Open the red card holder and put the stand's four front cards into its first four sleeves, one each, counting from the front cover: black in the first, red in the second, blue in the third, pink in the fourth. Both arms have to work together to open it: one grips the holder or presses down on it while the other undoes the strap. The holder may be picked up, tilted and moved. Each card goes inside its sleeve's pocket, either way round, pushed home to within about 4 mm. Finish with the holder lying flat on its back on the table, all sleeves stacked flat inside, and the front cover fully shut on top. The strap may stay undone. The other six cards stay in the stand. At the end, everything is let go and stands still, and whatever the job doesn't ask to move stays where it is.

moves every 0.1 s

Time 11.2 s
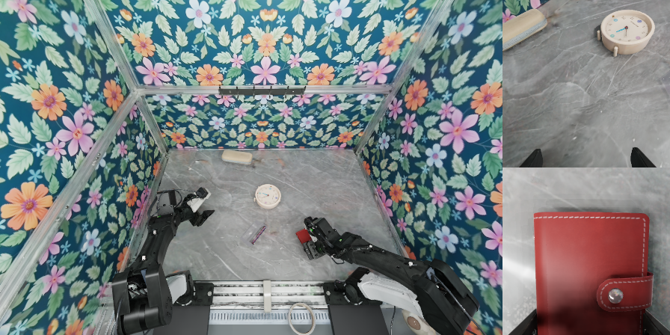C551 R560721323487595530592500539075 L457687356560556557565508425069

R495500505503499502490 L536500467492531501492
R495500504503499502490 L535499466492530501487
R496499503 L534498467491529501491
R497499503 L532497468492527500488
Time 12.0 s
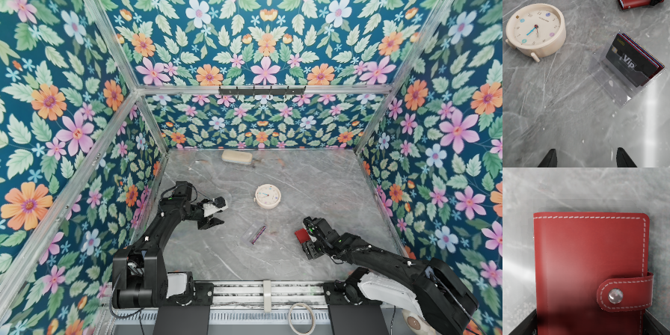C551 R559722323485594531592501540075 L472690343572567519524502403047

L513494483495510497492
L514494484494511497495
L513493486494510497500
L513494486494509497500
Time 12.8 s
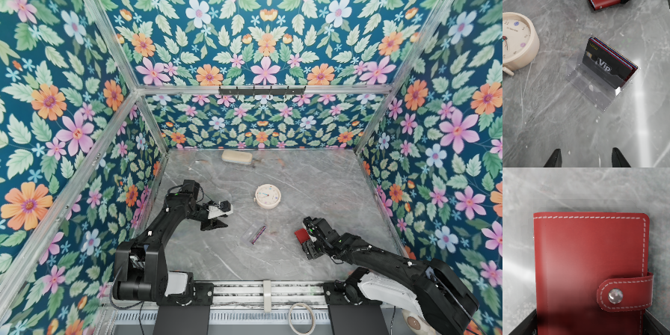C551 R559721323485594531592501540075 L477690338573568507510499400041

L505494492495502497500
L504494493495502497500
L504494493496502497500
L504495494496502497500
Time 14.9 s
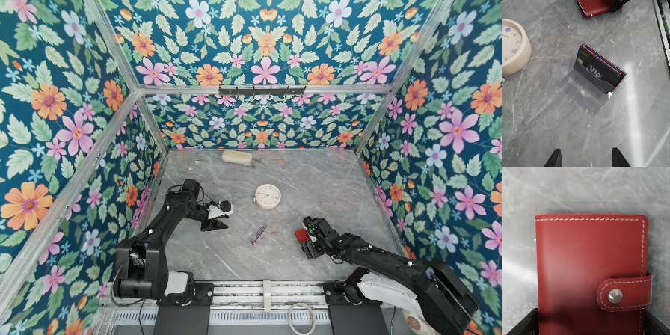C551 R559721323485594532592502540078 L478688336575566502507495400041

R500500500500500500515
R500500500500500500515
R500500500500500500508
hold
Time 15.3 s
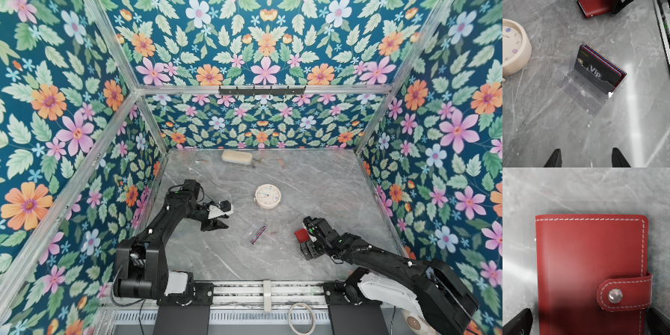C551 R559721323485594532592502540092 L478688336575566502507495400041

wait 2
R500488500
R500476500
R501469502
R504470501
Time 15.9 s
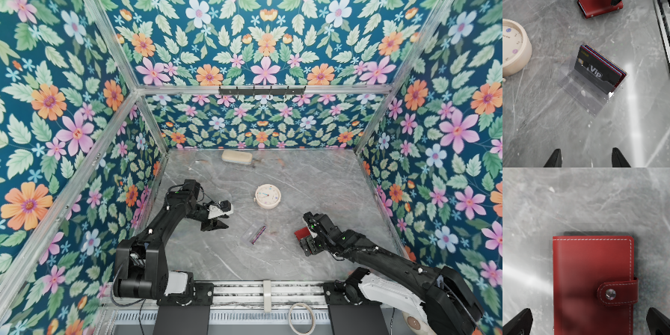C551 R557713326482592535592503540092 L478688337575566502507495400041

R508486495494505497500 L515501496500497499500
R509497492490509498500 L530502493500495498500
R508503491489512499500 L541503490500493497500
R507504493491510499500 L529502493500492498500
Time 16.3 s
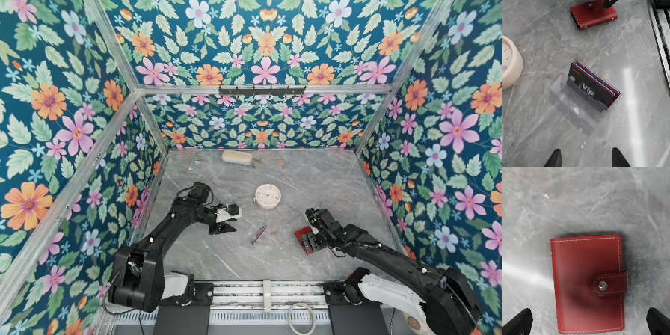C551 R558710326485594532594504533092 L487688333577564502506496400041

R504502494492512501491 L527502500500488498500
R503501495492513502491 L531504502500487499500
R503501496491516502495 L538506498500487498500
R503501496493512502500 L528503502501488499500
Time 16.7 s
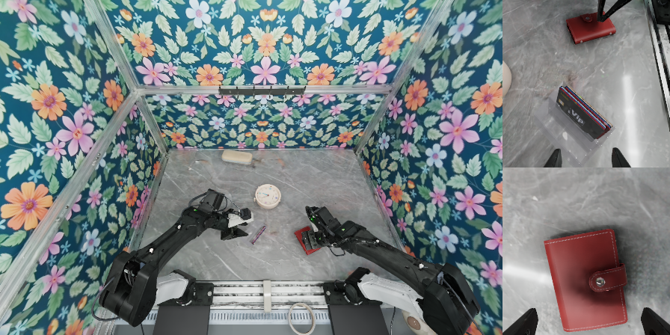C551 R558709327487595528597507521083 L498690329578563504510494401041

R503502496492513502495 L527501507503486498500
R503502496492514502495 L531499507504485497500
R503501497491516502500 L539500503504485496500
R502501496492512502500 L528498506504487496500
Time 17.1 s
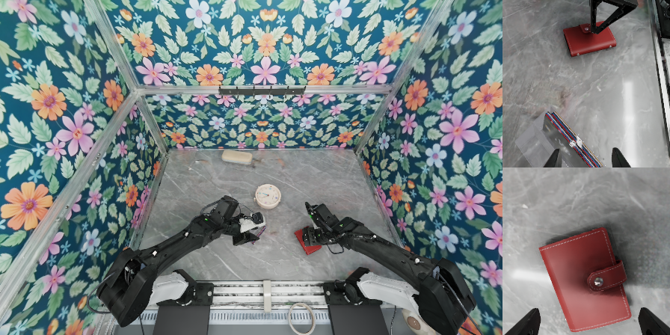C551 R559709328489596525599510508079 L509691326578562508515494401041

R503502495492512502494 L529497511505485495500
R503502495491513502494 L532499510504484496500
R503502495490515502500 L540502504504485496500
R503502495492512501500 L529500506503486496500
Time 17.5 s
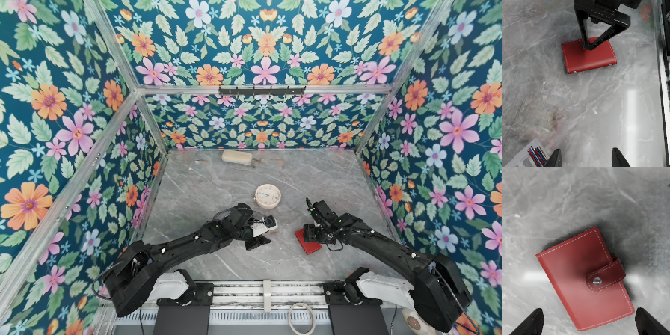C551 R559708329489597521599512495074 L520692324578562513521494402041

R503502494492513502495 L529498511505484494500
R503502494491514502495 L533496511505484493500
R503502495490516502500 L540497508505484492500
R503502496490517502494 L541502507505485492500
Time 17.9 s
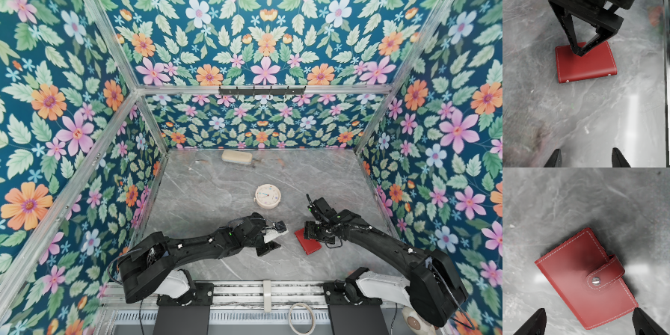C551 R559708331489598517597514481068 L529698321575563519528494404041

R503502495489518502494 L542501512507484490500
R504502494489517502500 L538498515508485488500
R503502494490516502495 L532500515507486488500
R503503493490514502495 L527498516507487487500
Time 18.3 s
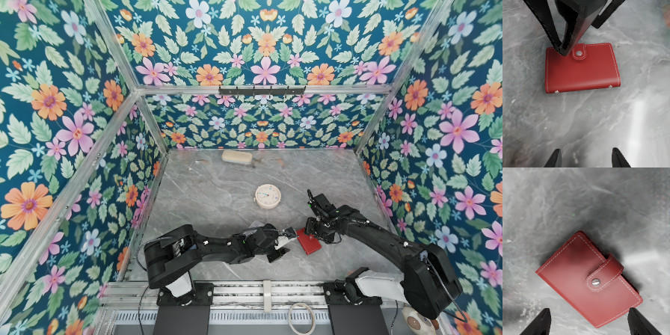C551 R559707332489599512592515465061 L538706321574562525535496407041

R503503492491512502500 L523498515507489488500
R503503492492510501500 L520496513506490489500
R503502492492508501500 L517494511506491489500
R503502493493507500500 L515491511505492490500
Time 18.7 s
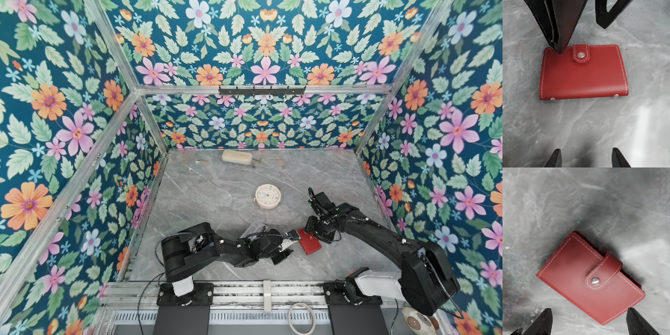C551 R560707333488599509588515456060 L542711321574560530539496408041

R503503493494505500500 L512488510505493490500
R503503493492510501495 L509485510505494491500
R503503494489516502495 L508484510505495492500
R504502495486522503492 L507485509504495493500
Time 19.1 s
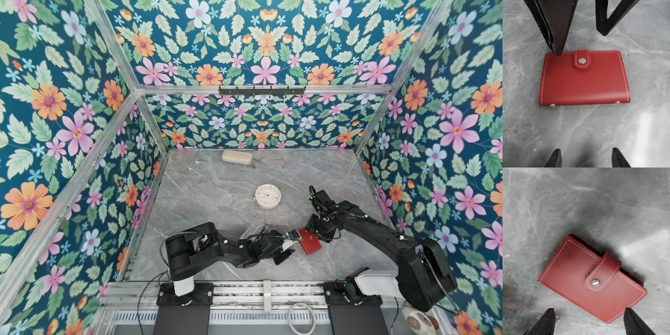C551 R560708334487599506583515446055 L543711322575558531541497409041

R503502495485524503494 L506487508504495494500
R503501494485525503492 L505487508504495494500
R503502492484525504495 L505488507503496494500
R503502491484525504492 L504491505502497496500
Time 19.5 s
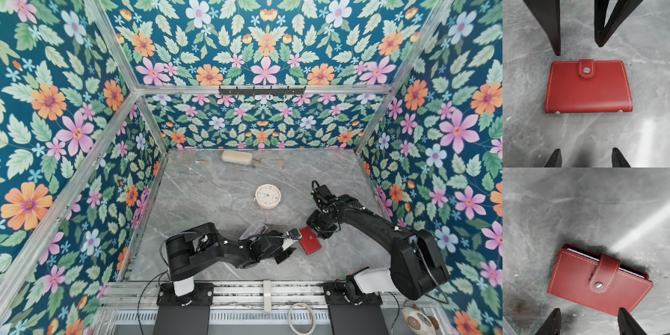C551 R561707337484599501566511426045 L544708323577554535543497410041

R502502491484525504494 L502495503501498497500
R501502491484525504492 L501498501
R501501491484525504495
R501502490486518503500
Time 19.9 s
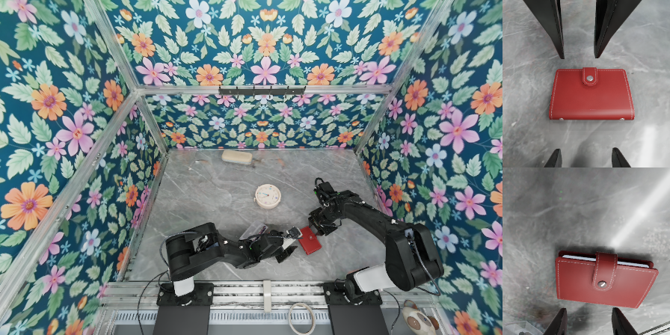C551 R563708340478598496546506412037 L544707324577552537545497411041

R501502488489511502500 L499502498
R501502488492505501500 L499502499
R501502487493503500500 L499502499
R502502488493502500500 L499502499
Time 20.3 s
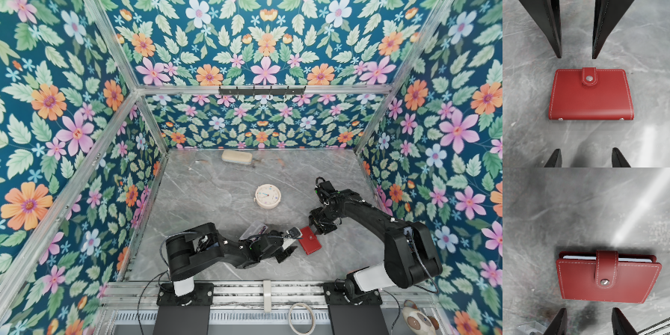C551 R562708340477597495541505409037 L544707324577552537545497411041

R502502488493502500500 L499502499
R502502489494501500500 L498502500
R501501492496500499500 L498502500
R501501495 L499502500
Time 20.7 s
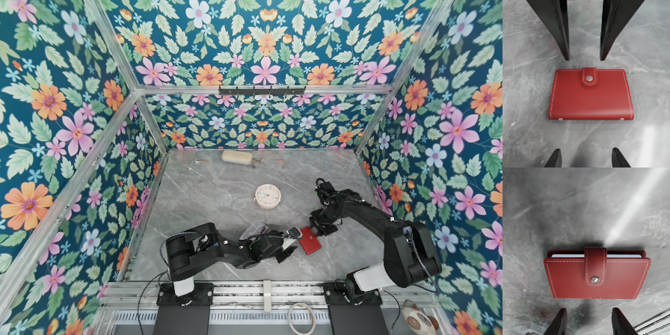C551 R563708338476597490540500408037 L544707324577552537544497410041

R501501497 L498502500
L498502500
L499502500
L499502500
R500505499 L511505504
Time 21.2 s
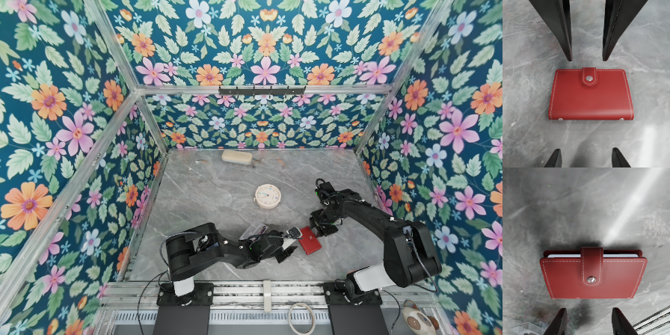C551 R563708337477597489540499408037 L544707324577552537545497411041

R500510498 L523509507
R500510498 L524506508
R500512497 L526502508
R500511498 L524499506
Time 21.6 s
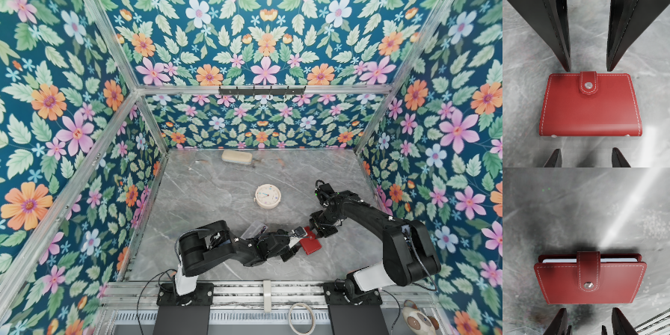C551 R563710336477597489539499408037 L551711326577553536544497410041

R499511498 L525500506
R499509498 L518501504
R498511499 L512501503
R498513499 L509502503
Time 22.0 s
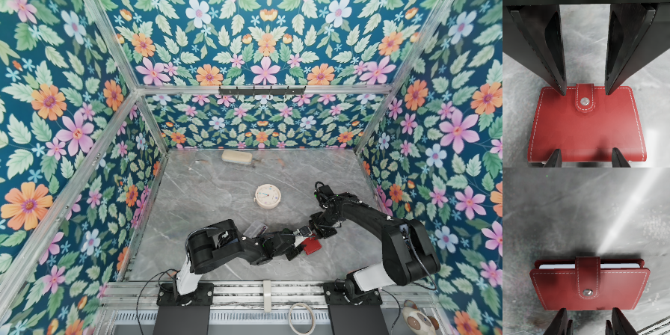C551 R563712336477597489539499408037 L555713328577553536544497410041

R499511499 L508501502
R499511499 L507501502
R498510500 L507500502
R498511499 L508498502
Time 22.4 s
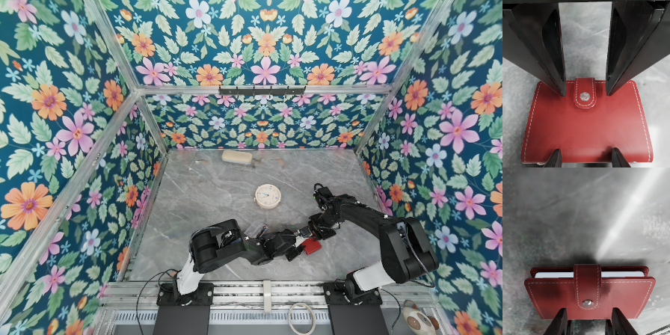C551 R563715336477597489539499408037 L555716328576555535544497410041

R498511499 L509497502501499497500
R499510499 L509496502501499497500
R499510500 L507499502501499497500
R500510499 L506501501
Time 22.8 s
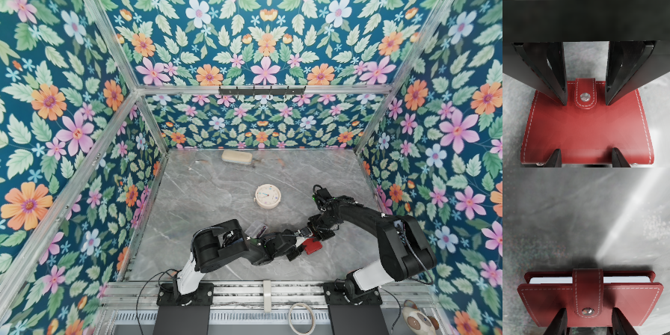C551 R563717336477597489539499408037 L556716328576554536545497411041

R500508499 L505501501
R500506499 L504501500
R500504499 L503501500
R500503499 L503501500
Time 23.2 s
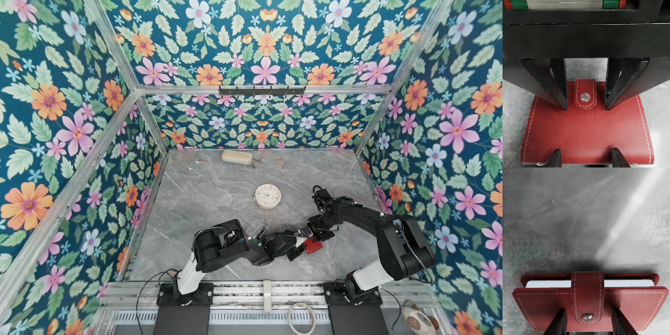C551 R563718336477597489539499408037 L557716328577552537545497411041

R500503499 L503501500
R500502499 L502501500
R500502498 L502501500
R500502498 L502501500
R500502498 L502501500
R500501498 L502501500
R500501498 L502501500
R500501498 L502501500
R500501498 L502501500
R500501498 L502501500
